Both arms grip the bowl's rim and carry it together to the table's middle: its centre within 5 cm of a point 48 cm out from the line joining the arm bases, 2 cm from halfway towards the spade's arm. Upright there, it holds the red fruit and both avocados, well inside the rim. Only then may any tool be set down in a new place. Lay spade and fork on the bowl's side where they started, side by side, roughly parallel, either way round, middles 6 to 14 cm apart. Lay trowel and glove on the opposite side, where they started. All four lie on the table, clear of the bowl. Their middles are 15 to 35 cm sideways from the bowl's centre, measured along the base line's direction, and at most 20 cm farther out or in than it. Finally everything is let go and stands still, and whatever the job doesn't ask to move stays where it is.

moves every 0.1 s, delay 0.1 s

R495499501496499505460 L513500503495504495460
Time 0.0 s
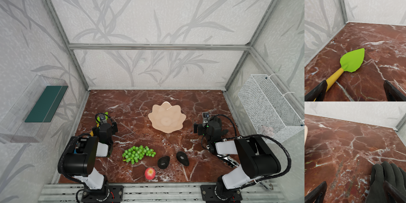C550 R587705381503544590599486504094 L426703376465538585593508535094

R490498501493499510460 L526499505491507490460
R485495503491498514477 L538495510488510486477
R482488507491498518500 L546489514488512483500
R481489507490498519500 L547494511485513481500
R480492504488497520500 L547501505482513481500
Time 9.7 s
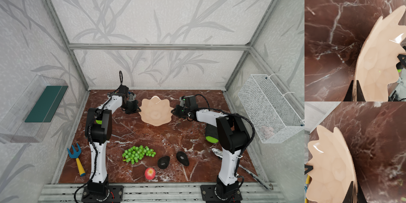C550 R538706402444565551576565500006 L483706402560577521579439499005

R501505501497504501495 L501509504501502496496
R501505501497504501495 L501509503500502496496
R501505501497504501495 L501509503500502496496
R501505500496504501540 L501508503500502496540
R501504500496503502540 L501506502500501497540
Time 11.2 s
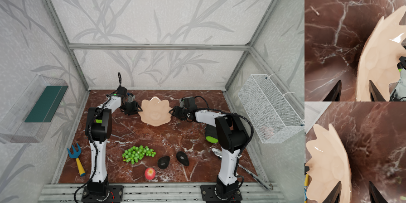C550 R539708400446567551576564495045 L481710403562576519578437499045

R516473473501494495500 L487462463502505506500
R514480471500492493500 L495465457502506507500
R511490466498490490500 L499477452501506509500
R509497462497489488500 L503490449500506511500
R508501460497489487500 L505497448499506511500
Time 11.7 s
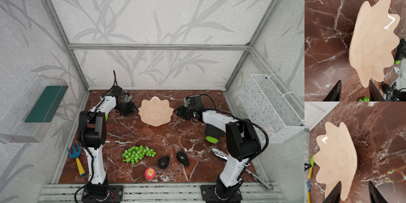C550 R544699391447570548579561499045 L477700390560578518580440493045

R507501458497488487500 L505497450500506512539
R506501458498488486500 L503494452502505512539
R505502459498488486500 L502494454502504512521
R505503458498488485540 L502494454503504512500
R507504458498488485540 L502495455503504512500
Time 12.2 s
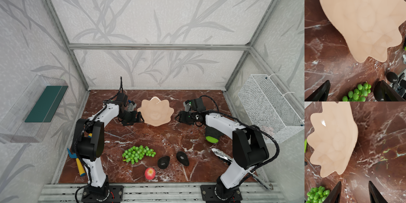C550 R545698378449577539585553508064 L482699372554584511584448486084

R508504459498489485526 L501497456502504512500
R509504459498488485505 L501497457502503512500
R509505459498488484500 L500499455501502513500
R510505459498489484500 L498500455500501513500
R510506458498488484500 L498500453500501513500
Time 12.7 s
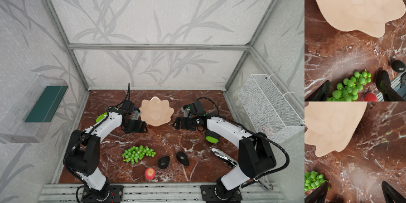C550 R545698367453583532589543517090 L487698357547588509587456477084

R511506457498488484500 L496501453500501513500
R512506459498489484500 L495502453500501513500
R512506458497489484500 L495503453500500513500
R513505458497489484500 L495503454500500513500
R513506460497489484500 L494504455500499513500
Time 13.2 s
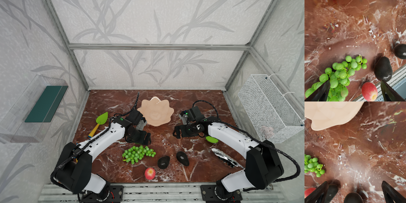C550 R545697354461588525590532528090 L491697341539592507588465468084

R514506459497489483500 L492503456500499514500
R515507458497489483500 L492504455500499514500
R516507459497489483500 L491504457500498514500
R517507459497490483500 L490505458501498514500
R517506463497490484500 L488505463501497513500
